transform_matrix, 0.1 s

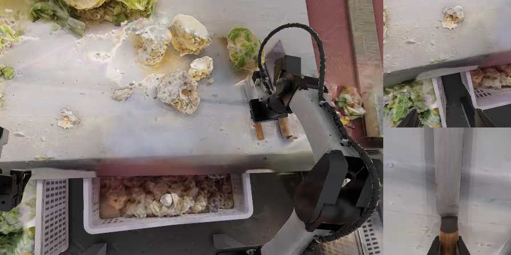R 413 -283 31, 3 3 -100, 15 -99 -2, 17. L 251 313 193, 39 -8 -92, -17 -99 1, 57. Camera 201 39 771, 23 -16 -96, -5 -99 15
right matrix: 0.988 0.151 0.034 0.413 0.150 -0.988 0.026 -0.283 0.037 -0.021 -0.999 0.031; gripper: 0.017
left matrix: 0.905 -0.169 0.390 0.251 -0.150 -0.986 -0.078 0.313 0.397 0.012 -0.918 0.193; gripper: 0.057

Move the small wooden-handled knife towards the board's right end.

right matrix: 0.999 -0.001 0.050 0.404 -0.001 -1.000 0.018 -0.273 0.050 -0.018 -0.999 0.031; gripper: 0.009
left matrix: 0.906 -0.170 0.389 0.251 -0.151 -0.985 -0.078 0.313 0.397 0.012 -0.918 0.193
